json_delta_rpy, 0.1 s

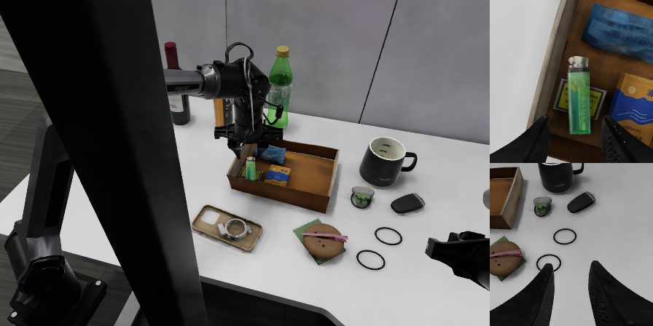R 147 -298 248, 76 8 -64, 3 -100 -8, 24. L 392 71 97, 19 4 -98, 24 -97 0, 37. Camera -183 -91 653, 68 20 -70, 29 -96 0

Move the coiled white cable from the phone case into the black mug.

{"right": {"position": {"x": 12.6, "y": 8.5, "z": 3.7}, "rotation": {"roll": 1.7, "pitch": 2.8, "yaw": 0.1}}, "left": {"position": {"x": -6.2, "y": 10.1, "z": 5.3}, "rotation": {"roll": 0.0, "pitch": 0.0, "yaw": -0.1}, "grip": 0.41}}
